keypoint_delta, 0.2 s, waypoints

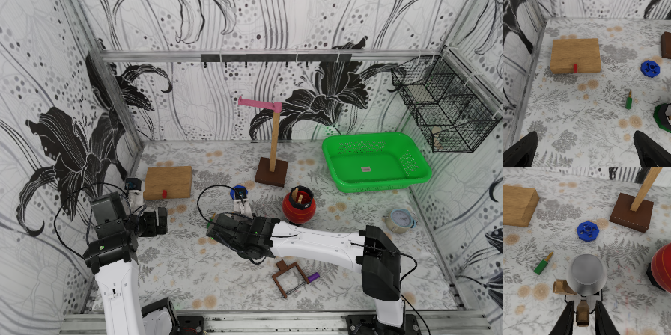R -29 747 408, -9 65 76, 99 -1 13, 22. L -292 678 387, 0 67 74, 100 0 0, 91. Camera 919, 0 78 63, 100 0 0

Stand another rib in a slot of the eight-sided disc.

R506485484497500500506500500 L500500500495500500504500500
